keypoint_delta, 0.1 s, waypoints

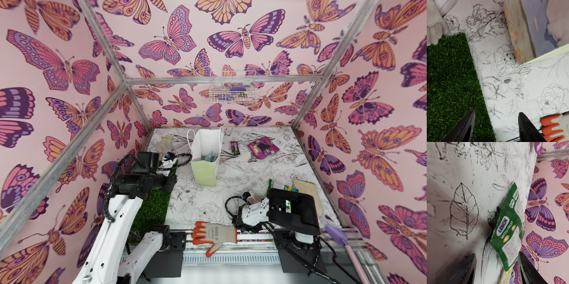R 281 768 215, 64 43 64, 33 -90 28, 46. L -199 588 265, 16 88 45, 94 0 -34, 49. Camera 797, -1 77 63, 100 1 0

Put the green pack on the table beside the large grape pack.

R528505525502491504495498503 L499501500506499499498499503
